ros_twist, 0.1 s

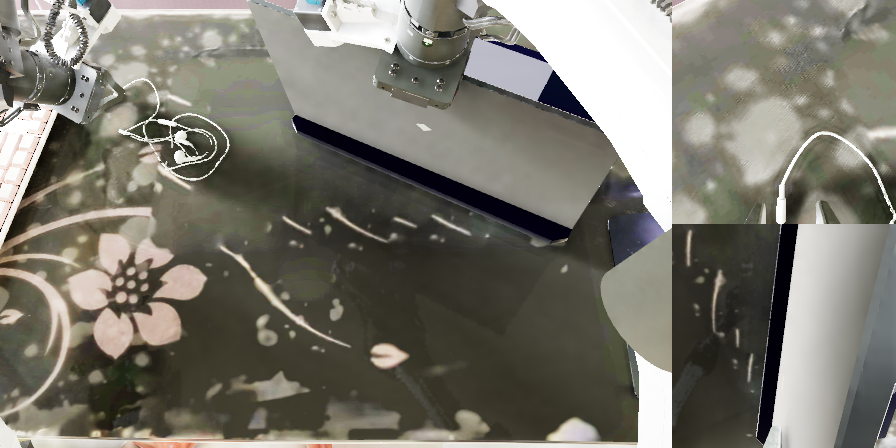R 378 -71 207, 23 4 -97, 92 -34 20, 10. L 522 307 30, 51 -32 -80, -52 -85 1, 27. Camera -13 -15 691, 45 3 -89, 1 -100 -3

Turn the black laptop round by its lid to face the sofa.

right_twist: {linear: {x: 0.029, y: -0.010, z: -0.005}, angular: {x: -0.07, y: -0.07, z: 0.33}}
right_gripper: {position: 0.000}
left_twist: {linear: {x: 0.000, y: 0.000, z: 0.000}, angular: {x: 0.00, y: 0.00, z: 0.00}}
left_gripper: {position: 0.028}
